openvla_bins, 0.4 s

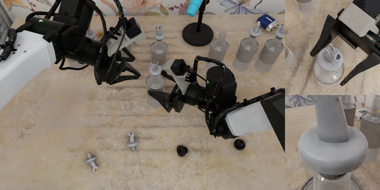R 44 -33 737, -85 -30 43, 49 -76 43, 71. L -24 -70 647, 76 20 61, 25 78 -57, 55. Camera 705, -4 -52 -85

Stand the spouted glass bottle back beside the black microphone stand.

128 128 128 128 128 127 95 128 128 128 128 128 128 155
